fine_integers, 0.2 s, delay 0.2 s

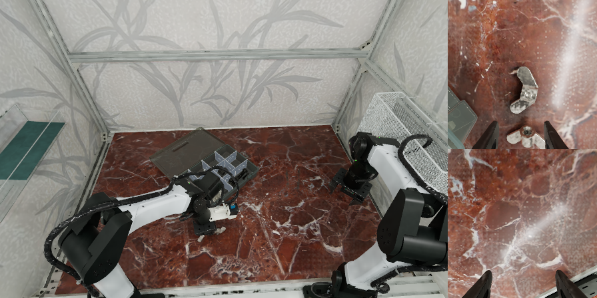R 266 -373 123, -1 2 -100, -70 -72 0, 59. L 220 71 42, 2 -22 -97, -99 -17 1, 41. Camera -120 36 816, 67 -3 -74, -5 -100 0
26594,-37339,12274,-29008,11819,277,5909,21959,7086,4183,22761,-19172,2448,4067

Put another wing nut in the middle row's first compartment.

26600,-37345,12291,-29015,11805,257,5988,21744,6056,5254,22193,-19158,2980,4087
